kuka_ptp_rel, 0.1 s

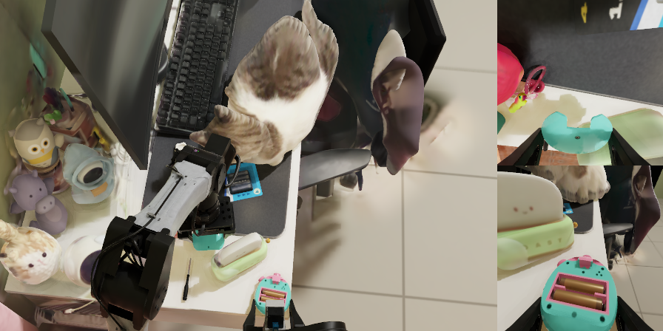R joints 91 117 33 -29 73 114, 159 -51 13, 95 -10 -28, -11 -99 -1, 69. L joints -27 118 87 -67 4 -27, 307 62 47, -16 0 -99, 0 -100 0, 64. Camera -115 27 1219, 43 -5 -90, -11 -99 0

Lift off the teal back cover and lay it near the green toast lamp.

R: PTP_REL {A1 0.01, A2 0.18, A3 0.17, A4 -0.34, A5 0.02, A6 0.38}
R: GRIP(62.9)
L: PTP_REL {A1 -0.07, A2 0.27, A3 -0.09, A4 0.32, A5 -0.10, A6 -0.08}
L: GRIP(60.7)
